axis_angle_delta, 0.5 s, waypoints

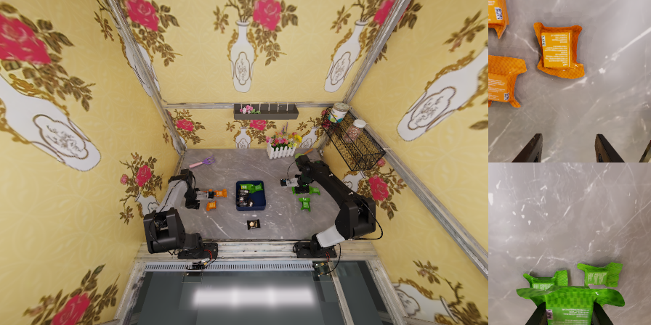R 288 -243 132, 10 5 -99, 99 -7 10, 31. L 222 332 94, 1 -8 -100, -99 -13 0, 49. Camera -130 55 882, 64 1 -77, 0 -100 -1

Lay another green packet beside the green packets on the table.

right position: -2.5 -10.5 -2.0; rotation: -0.25 0.97 0.01 5.0; gripper: 3.0
left rotation: -0.01 1.00 0.00 0.1; gripper: 4.9
